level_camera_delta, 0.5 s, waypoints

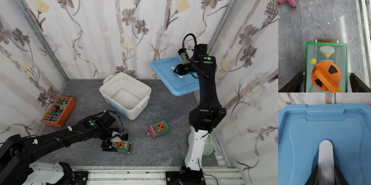R 245 513 604, -33 71 62, 91 7 40, 26. L -119 729 223, 45 89 -6, -13 0 -99, 81. Camera 803, 0 77 63, 100 -1 0

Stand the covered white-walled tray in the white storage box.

R500500500500500500474 L503505500500502500496
